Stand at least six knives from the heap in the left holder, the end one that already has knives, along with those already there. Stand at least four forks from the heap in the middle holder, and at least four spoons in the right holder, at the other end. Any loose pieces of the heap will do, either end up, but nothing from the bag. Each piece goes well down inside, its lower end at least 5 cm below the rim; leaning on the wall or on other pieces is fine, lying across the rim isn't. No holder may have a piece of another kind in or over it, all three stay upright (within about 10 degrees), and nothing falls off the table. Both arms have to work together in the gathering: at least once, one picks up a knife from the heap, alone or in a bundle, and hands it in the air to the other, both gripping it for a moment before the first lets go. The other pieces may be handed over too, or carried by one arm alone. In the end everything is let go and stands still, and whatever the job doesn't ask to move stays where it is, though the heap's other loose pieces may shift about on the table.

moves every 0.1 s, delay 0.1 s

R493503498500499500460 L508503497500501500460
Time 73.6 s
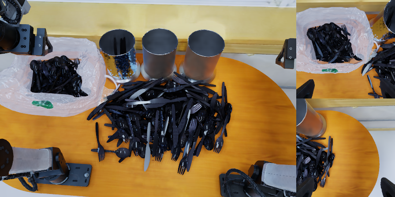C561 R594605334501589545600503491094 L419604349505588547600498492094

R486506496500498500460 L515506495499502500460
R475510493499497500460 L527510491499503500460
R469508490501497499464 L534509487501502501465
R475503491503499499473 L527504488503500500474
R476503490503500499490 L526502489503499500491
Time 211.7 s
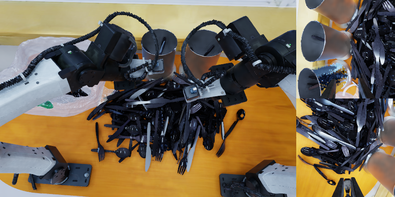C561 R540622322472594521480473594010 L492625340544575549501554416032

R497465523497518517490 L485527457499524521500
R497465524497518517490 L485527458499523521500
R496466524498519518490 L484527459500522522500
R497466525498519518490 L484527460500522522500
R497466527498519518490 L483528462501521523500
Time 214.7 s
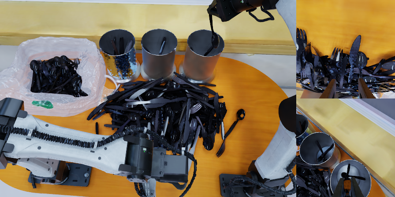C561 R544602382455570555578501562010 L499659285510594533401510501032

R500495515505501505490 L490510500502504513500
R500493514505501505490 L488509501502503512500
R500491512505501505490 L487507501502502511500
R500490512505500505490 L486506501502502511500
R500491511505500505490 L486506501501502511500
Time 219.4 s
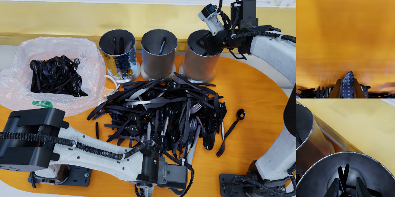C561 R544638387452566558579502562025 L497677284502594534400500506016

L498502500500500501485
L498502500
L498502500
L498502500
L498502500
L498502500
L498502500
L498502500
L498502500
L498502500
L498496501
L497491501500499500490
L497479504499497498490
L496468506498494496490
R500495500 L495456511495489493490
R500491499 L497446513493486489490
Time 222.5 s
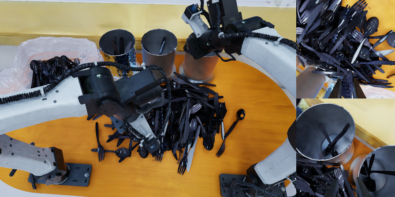C561 R528630369461577550582505557025 L491637311524595520423531444016

R489501479491508495500 L497454511491485482490
R493501483493507496500 L499459507492488483490
R490502480492507495500 L498455512492486482490
R490503479491508495500 L498454512491485481490
R494501484493507495500 L500458508493488483490
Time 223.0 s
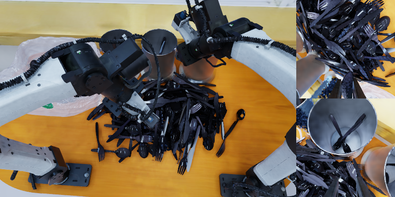C561 R523631363466582545585507552025 L489628318531593518437534430016

R490504482492507495500 L500457512493487482490
R490508480490508494500 L499458512491486482490
R494508485492507494500 L500462510492488483490
R490512482490507493500 L501461514492487483490
R491518481488508492500 L501464515490486483490
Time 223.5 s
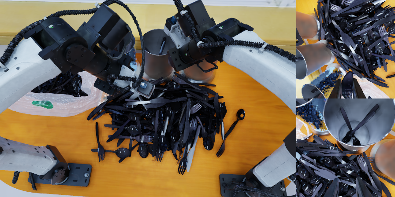C561 R517631355469585541587508549025 L487617326541589519456538419016

R494517486490507492500 L502467511491489485490
R491520482489507492500 L501465515492487483490
R491522480488508491500 L501463516491486482490
R493519485490507492500 L502467512492489484490
R491521482489507491500 L501464517492487483490
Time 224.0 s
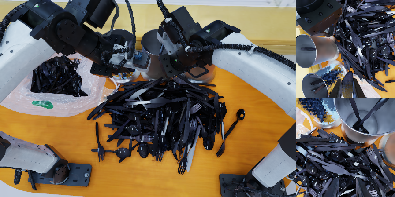C561 R511633348473590535589509545025 L485609337548585522477536410016

R491522481488508490500 L502463517491486481490
R495519486490507491500 L502467514493489483490
R492522481489507490500 L501466517493487482490
R493523479489508489500 L502464519492487481490
R496520484490507490500 L503467516494489483490
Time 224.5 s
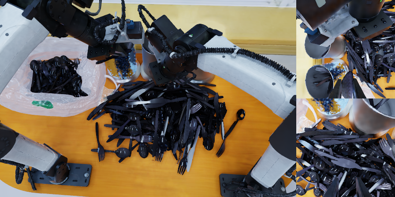C561 R505637342478593528592510539025 L483603346555580524497531405016

R493522481489506489500 L501467520493488482490
R494523479489507489500 L501466522492486481490
R496520484491506490500 L502467518495489483490
R495523479490506489500 L500469521494488482490
R494523478489507488500 L501469524494487481490
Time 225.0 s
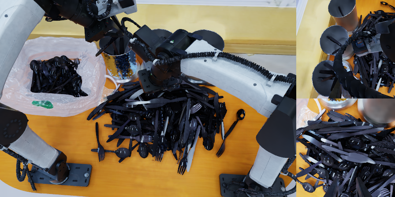C561 R499640336482596522593510535025 L481598356560575528516523404016

R496520483490506489500 L501469521496489483490
R495523479489506489500 L501471526496487482490
R496524476488507488500 L501470530496486480490
R498522480489506489500 L502470526499489482490
R495523477488505489500 L501474532499488482490
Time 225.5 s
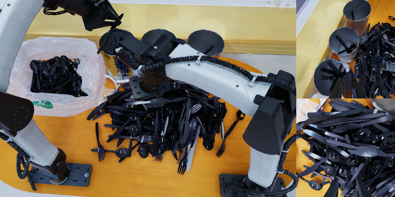C561 R493644331486598515595509529025 L477596368562571533537510408016

R496524476488505489500 L502477533499488481490
R497522478489505489500 L502476532500489482490
R498522477489504489500 L501480531502492484490
R501520480489504489500 L503482526504496487490
R503519483490504490500 L504483523505498488490
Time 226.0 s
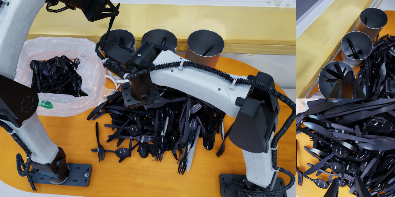C561 R489648326490599510596507525025 L475598379564567538550501414016

R504518484491503490500 L504484520505499490490
R505518484491503490500 L504484517505499490490
R505516486492502490500 L505483512505500491490
R506516487492502490500 L505483509505501492490
R507516487493502490500 L505486508504501492490
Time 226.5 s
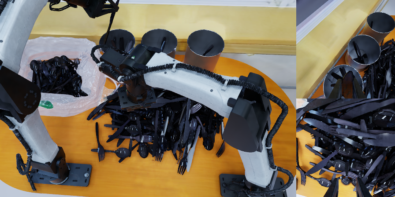C561 R487649324491599507597507523025 L475599384565565540553500415016

R507516486493502490500 L504490509503501493490
R507516486492501490500 L504492509503501493490
R506517486492501490500 L504493509503501493490
R507516488493501491500 L504491507503502493490
R508515489493501491500 L505488506503502493490
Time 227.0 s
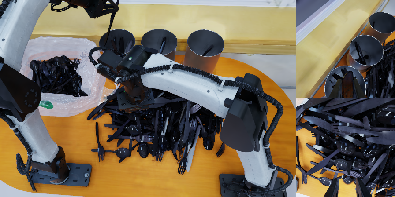C561 R486650323492600505597507522025 L475601386565564540553500415016

R509515489494501491500 L505486505504502493490
R509514490494501491500 L505484504504502493490
R509514490494501490500 L505483503504502493490
R509515490494501490500 L505484503504502493490
R509513491494500491500 L504486503503501494490
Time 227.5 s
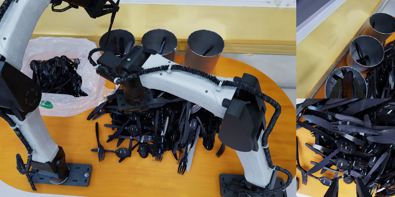C561 R486652322494600503598505521025 L475601387567563540552499415016

R509508492496500494500 L504488502503501496490
R507501495498500496500 L502491500502500498490
R504498498 L501493500
R502498499 L500495500
L500495499
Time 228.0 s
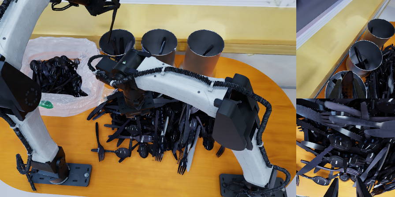C561 R488654320500600499598500521025 L476599387569560541552498414016

L500495499
L500496499
L500497499
hold
hold
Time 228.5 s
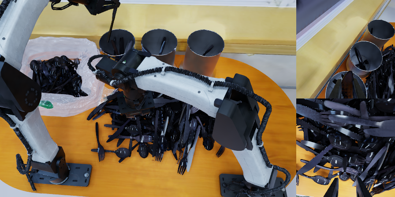C561 R489654319501600499598500521025 L476598387569559541552499414016

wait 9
R499505500500501501500 L499510501500500500509
R498510500 L499520502
R498516500500502501500 L499535502
R499520499 L499543502
R499518499 L499538504
R498517499500502501500 L500535505504500499500
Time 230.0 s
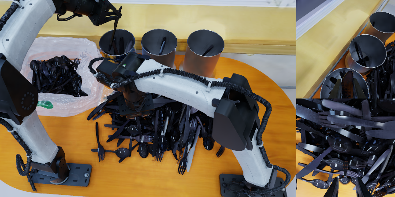C561 R488658319501600499598500520025 L476612387569562538552496415016

R498517500 L500533505505500499500
R499517499 L499530504505500499500
R499515499 L500528505505500499500
R500514499 L500525504504500499500
R500513499 L499523503504500499500
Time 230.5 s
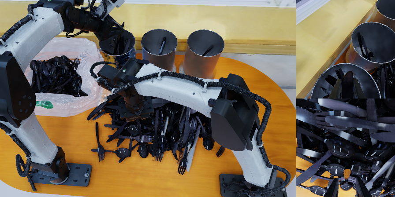C561 R488662319500600500598501519025 L476626388569561539552497415016

R501511499 L499516502503500499500
R501510499 L499514502503500499500
R501510499 L499513501
R502511499 L499515500
R502510499 L499514500
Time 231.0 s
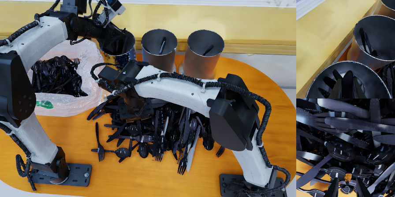C561 R487663320499600500598501519025 L476631388569560541552498415017

R502510498 L499511500
R503511498 L499512500
R503512498 L498515499
R503512498 L498515498
R503511498 L498515498
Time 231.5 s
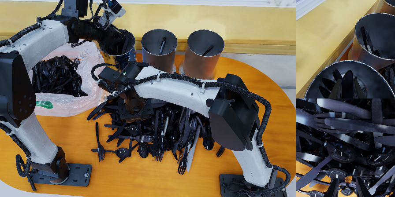C561 R487664320499600500598501519025 L476633388569559542552500415017

R502512498 L498513498
R503511498 L499512498
R503510498 L498512498
R503510498 L498511498
R503510498 L498511498
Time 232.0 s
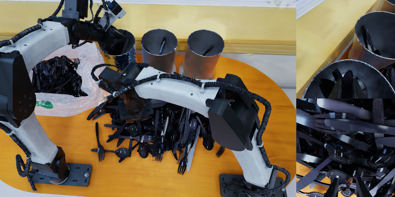C561 R487664320498600500598502519025 L476634389569558542552500415017

R503510498 L498511498
R503508498 L498510498
R501505499499501499475 L499507499499500500514
R500502500500501500475 L499504500499500500511
R500500500500501500490 L500502500499500500506
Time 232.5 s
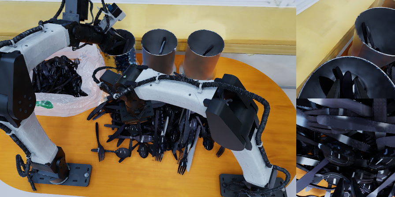C561 R488667319500600499598500519010 L475636388569559542552499415028

R500500501500501500491 L500502500
R500500501500500500491 L500502500
L501502500
L501502500
L501502500
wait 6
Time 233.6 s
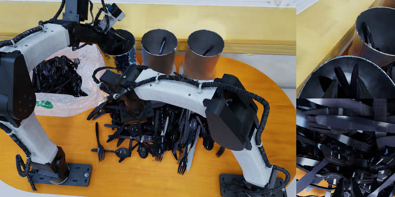C561 R488667319500600499598500518010 L475636388569559542552499415028

hold
R500494500 L500500499
R500488501
R502476503502500500491
R505465504504500501491
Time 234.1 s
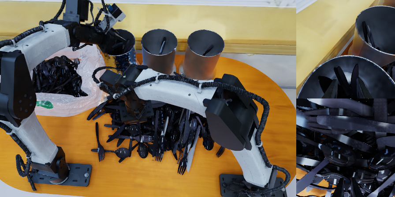C561 R487666320499600500598501518010 L475636388569559542552499415028

R511457506506499501491
R516449508509499501491
R517444511511499501491
R519436517514499503491 L501494499
R522435520515499503491 L501488498
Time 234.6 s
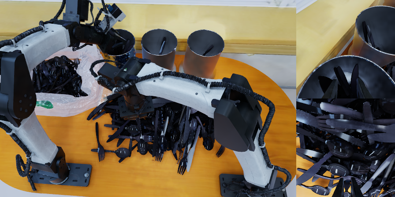C561 R488656321497600505598502519010 L475637388569559542552499415028

R527436522516499503491 L502483497
R529437524516499502491 L506475491500499501500
R530437525517499502491 L510472483499497502500
R530438526517498502491 L512468477498495503500
R532439526517498502491 L515467471497492505500
